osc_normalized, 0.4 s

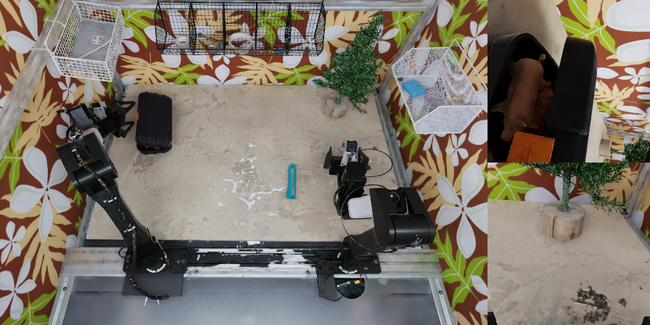R 355 -325 112, 96 -18 -22, -16 -98 10, 91. L 518 451 112, 78 -51 -36, 22 -32 92, 91. Camera -170 25 980, 48 0 -88, 0 -100 0

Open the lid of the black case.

[0.000, 0.000, 0.000, 0.000, 0.000, 0.000, -1.00, 0.009, -0.014, -0.025, -0.067, 0.014, 0.013, -1.00]
